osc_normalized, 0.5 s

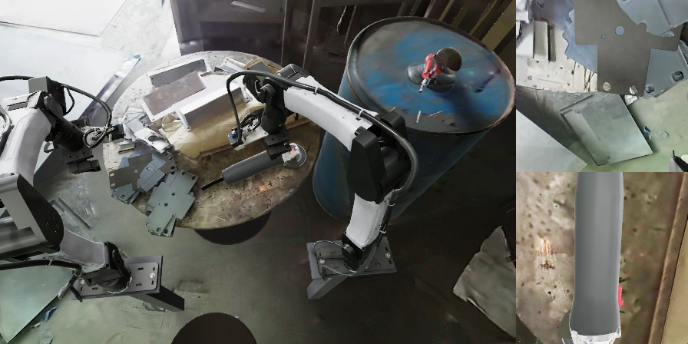R 301 -100 158, 11 15 -98, 93 34 15, 91. L 304 366 165, 23 1 -97, -94 -24 -23, 91. Camera -178 -44 848, 49 -3 -87, -8 -100 -1

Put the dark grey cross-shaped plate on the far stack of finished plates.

[0.000, 0.005, -0.006, 0.000, 0.003, 0.007, -1.00, -0.002, 0.001, -0.002, 0.000, 0.000, 0.000, -1.00]
